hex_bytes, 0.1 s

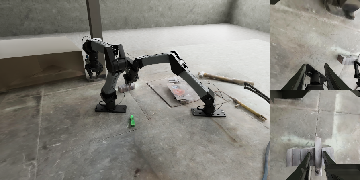R -50 621 1126, -27 84 48, 86 0 50, 36. L -277 520 1032, -13 97 18, 79 0 61, 49. Camera 675, 0 52 85, 100 0 0

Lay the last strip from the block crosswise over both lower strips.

7E980B8187E97EC7ECB78800800800800800800774
